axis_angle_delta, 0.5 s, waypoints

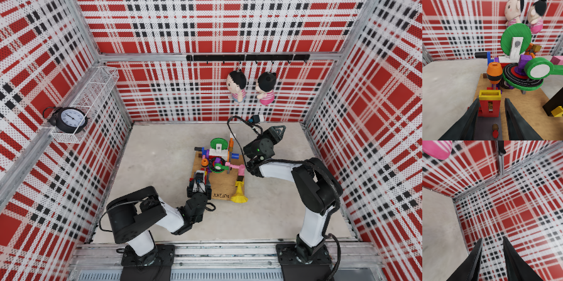R 419 -246 295, 59 -81 5, -37 -21 91, 35. L 283 96 131, 98 -11 -15, -12 -99 -2, 44. Camera -126 56 880, 64 0 -77, -1 -100 0

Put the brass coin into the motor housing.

right position: 0.0 0.0 0.0; rotation: -0.55 0.83 -0.03 0.2; gripper: 3.5
left position: -1.9 0.7 0.7; rotation: -0.42 0.05 0.91 1.6
